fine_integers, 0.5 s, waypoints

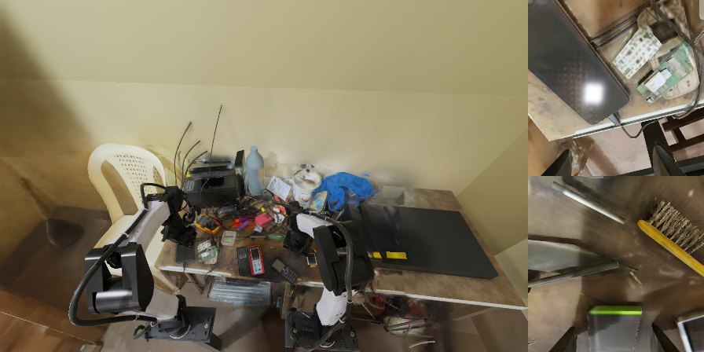R 265 -159 14, -1 0 -100, -34 -94 0, 51. L 240 266 110, -1 0 -100, -35 -94 0, 58. Camera -109 -62 845, 69 5 -72, 5 -100 -2
26454,-15931,1410,30956,-5346,-171,5145,23985,26586,10983,-30894,5658,225,5756

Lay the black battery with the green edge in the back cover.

26454,-15931,1410,30981,-5252,-124,4453,24062,26480,10895,-30886,5787,241,5800
